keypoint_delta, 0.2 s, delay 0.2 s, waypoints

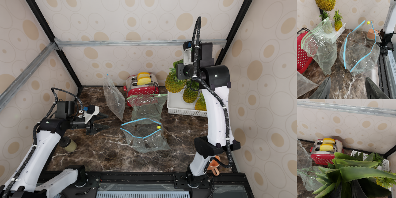R 156 401 516, -16 55 82, 98 -1 20, 16. L -219 586 338, 90 37 24, 26 0 -96, 58. Camera 878, -1 77 64, 100 1 0

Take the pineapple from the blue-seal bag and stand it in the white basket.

R521543555534508502503508492 L500501499501498494500498503
